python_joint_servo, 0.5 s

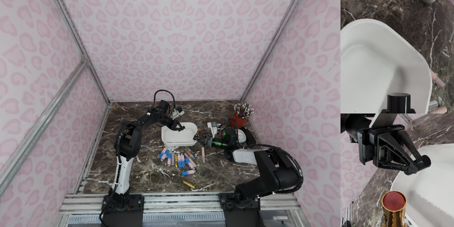R joints 10 87 24 43 -55 31, 305 -109 139, 38 91 -20, 56 -39 -73, 19. L joints -26 125 99 -41 50 14, 393 -19 116, -9 -80 -59, -73 -35 59, 19. Camera -113 63 883, 63 -1 -77, -2 -100 1
right.servo_j([0.172, 1.524, 0.427, 0.751, -0.968, 0.540])
right.gripper.move(0.019)
left.servo_j([-0.449, 2.177, 1.730, -0.712, 0.869, 0.251])
left.gripper.move(0.019)

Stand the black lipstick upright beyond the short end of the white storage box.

right.servo_j([0.041, 1.533, 0.492, 0.548, -0.929, 0.189])
right.gripper.move(0.000)
left.servo_j([-0.541, 2.351, 1.840, -0.880, 0.624, 0.525])
left.gripper.move(0.000)
